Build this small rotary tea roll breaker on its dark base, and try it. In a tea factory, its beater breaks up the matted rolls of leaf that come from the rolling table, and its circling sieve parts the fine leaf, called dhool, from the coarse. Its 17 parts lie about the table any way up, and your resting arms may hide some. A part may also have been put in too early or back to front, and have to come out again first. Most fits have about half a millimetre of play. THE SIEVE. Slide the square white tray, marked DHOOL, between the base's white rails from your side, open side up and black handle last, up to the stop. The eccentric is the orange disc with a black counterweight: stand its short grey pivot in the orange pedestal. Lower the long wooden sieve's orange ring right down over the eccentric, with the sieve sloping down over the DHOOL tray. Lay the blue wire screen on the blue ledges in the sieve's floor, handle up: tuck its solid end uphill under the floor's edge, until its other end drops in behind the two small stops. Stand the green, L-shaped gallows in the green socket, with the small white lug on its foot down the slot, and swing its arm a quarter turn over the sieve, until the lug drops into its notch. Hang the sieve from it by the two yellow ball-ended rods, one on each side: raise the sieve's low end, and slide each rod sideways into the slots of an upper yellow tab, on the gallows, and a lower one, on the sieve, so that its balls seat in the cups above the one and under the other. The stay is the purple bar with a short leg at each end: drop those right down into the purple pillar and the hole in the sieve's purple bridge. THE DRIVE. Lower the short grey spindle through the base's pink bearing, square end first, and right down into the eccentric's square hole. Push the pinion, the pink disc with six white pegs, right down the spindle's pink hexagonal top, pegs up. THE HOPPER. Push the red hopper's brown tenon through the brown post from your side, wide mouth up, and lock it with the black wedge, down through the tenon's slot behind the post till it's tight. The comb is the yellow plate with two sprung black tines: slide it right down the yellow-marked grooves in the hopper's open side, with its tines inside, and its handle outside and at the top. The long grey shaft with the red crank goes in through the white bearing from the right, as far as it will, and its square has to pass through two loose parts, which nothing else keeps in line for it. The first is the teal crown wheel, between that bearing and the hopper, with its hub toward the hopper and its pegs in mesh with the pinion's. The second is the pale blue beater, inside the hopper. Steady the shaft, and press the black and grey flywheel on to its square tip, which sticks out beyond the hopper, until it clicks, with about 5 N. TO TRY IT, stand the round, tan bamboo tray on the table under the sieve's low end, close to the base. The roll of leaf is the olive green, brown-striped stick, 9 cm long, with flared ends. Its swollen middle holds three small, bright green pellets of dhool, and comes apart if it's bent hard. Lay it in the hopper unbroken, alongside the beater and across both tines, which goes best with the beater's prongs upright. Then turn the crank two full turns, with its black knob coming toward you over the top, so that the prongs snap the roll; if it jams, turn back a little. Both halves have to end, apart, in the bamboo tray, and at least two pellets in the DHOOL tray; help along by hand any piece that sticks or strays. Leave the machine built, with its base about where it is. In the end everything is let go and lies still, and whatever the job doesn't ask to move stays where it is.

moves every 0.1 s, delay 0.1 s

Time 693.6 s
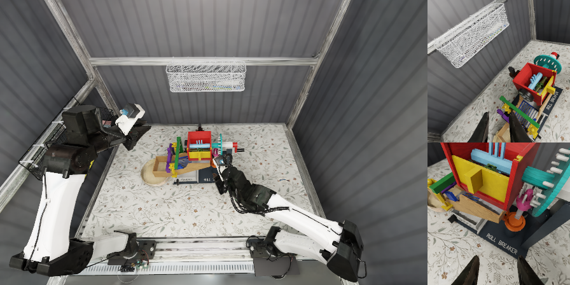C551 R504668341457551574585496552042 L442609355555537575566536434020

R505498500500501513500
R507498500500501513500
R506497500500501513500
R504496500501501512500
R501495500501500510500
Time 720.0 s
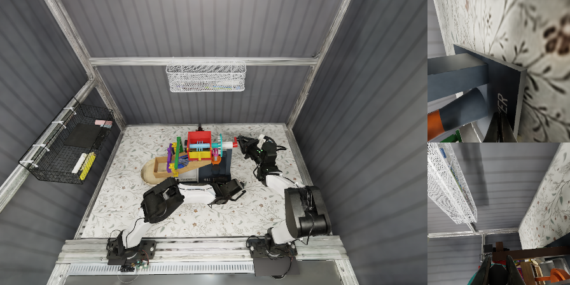C551 R531664387447506585500600493017 L508720359500561579502579439000

R500480498508499500490 L498510497496501501500
R500487498505499500490 L498509497496501501500
L498509497496501501500
R500504502 L498509497496501501500
R500504502 L498509497496501501500
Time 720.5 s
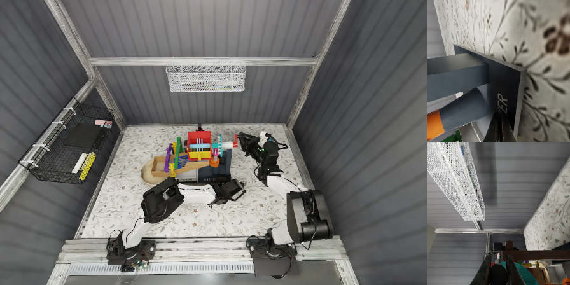C551 R531657386447500585500600499017 L508720359500561579502579439000

R500504502 L498509497496501501500
R500504502 L498510497496501502500
R500504503 L498509497496501501500
R500504503 L498509497496501501500
R500504502 L498509497496501501500
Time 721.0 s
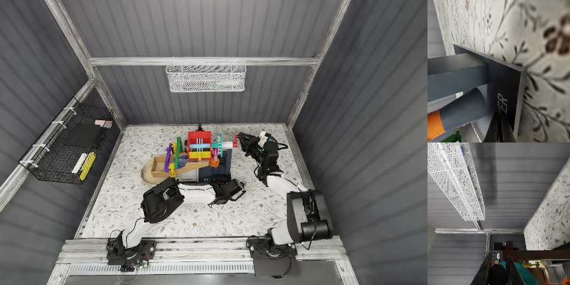C551 R531657386447500585500600500017 L508720359500561579502579439000

R500504502 L498509497496501501500
R500504503 L498510497496501501500
R500499499 L498509497496501501500
R501494496 L498509497496501501500
R501491491 L498509497496501501500
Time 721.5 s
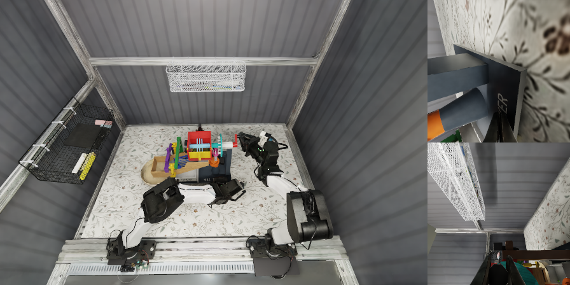C551 R531657386447500585500600500017 L508720359500561579502579439000

R501487487 L498509497496501501500
R501488485 L498509497496501501500
R501491485 L498509497496501501500
R500494487 L498509497496501501500
R500495487 L498509497496501501500
